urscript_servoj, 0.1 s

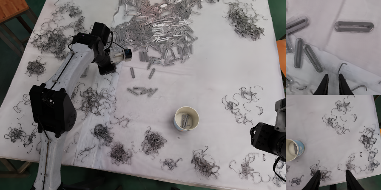R joints -11 74 76 -69 0 0, 283 -339 221, 40 -8 -92, -20 -98 0, 45. L joints -7 148 134 -65 11 59, 535 183 27, 17 -21 -96, -92 -39 -8, 19. Camera 151 2 761, 35 4 -93, 14 -99 1
servoj([-0.2002, 1.2965, 1.3347, -1.1956, 0.0041, -0.0033]) # right
rq_move(134) # right
servoj([-0.1239, 2.5785, 2.3472, -1.1382, 0.1896, 1.0334]) # left
rq_move(203) # left

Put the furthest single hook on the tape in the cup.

rq_move(135) # right
servoj([-0.1329, 2.5929, 2.3486, -1.1600, 0.1595, 1.0321]) # left
rq_move(206) # left
